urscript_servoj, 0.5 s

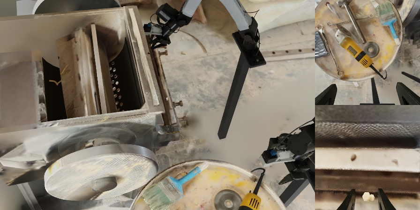R joints -35 127 56 19 -21 -24, 409 -518 -60, 67 -2 -74, -6 -100 -2, 35. L joints 14 76 98 -83 5 12, 275 360 322, 50 3 -87, 1 -100 -3, 92. Camera 746 690 1433, -15 -50 -85, -96 29 0
servoj([-0.6052, 2.2245, 0.9719, 0.3361, -0.3676, -0.4129]) # right
rq_move(157) # right
servoj([0.2380, 1.3266, 1.7147, -1.4453, 0.0901, 0.2101]) # left
rq_move(0) # left

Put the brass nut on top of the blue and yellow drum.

servoj([-0.6036, 2.2266, 0.9671, 0.3350, -0.3493, -0.4105]) # right
